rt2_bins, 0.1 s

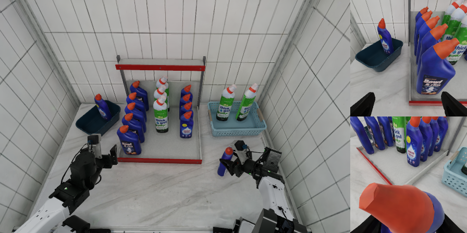R 294 -278 151, 66 64 -39, 70 -72 -1, 65. L 300 241 209, 95 -1 -32, -1 -100 0, 86. Camera -116 -57 900, 65 1 -76, 1 -100 0

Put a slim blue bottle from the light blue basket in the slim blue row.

0 128 128 125 128 128 127 185 128 128 128 128 128 128 19
